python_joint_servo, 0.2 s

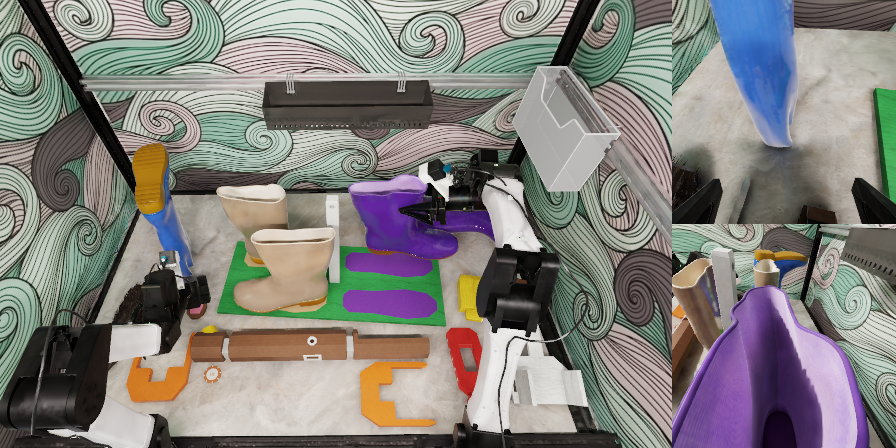R joints -8 126 121 -72 -76 -86, 468 -204 260, 19 96 -23, 98 -16 15, 56. L joints 0 88 25 32 -11 -3, 379 341 64, 83 20 -52, 21 -98 -5, 94. Camera -127 -56 888, 64 1 -77, 0 -100 -1
right.servo_j([-0.142, 2.203, 2.108, -1.261, -1.327, -1.496])
right.gripper.move(0.056)
left.servo_j([0.005, 1.543, 0.434, 0.553, -0.186, -0.045])
left.gripper.move(0.094)

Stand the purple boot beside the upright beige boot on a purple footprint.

right.servo_j([-0.121, 2.276, 2.145, -1.409, -1.424, -1.536])
right.gripper.move(0.016)
